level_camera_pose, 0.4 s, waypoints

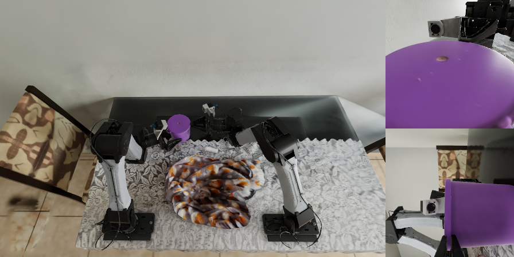R -17 772 478, -100 1 5, 1 100 0, 6. L -100 823 470, 90 11 42, 42 1 -91, 93. Camera 869, -2 86 51, 100 2 0
R496693370400501505501600500006 L475706367590511542542501409093

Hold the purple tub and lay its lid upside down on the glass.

R500684368403523503523597496000 L475706367590512541542500409060
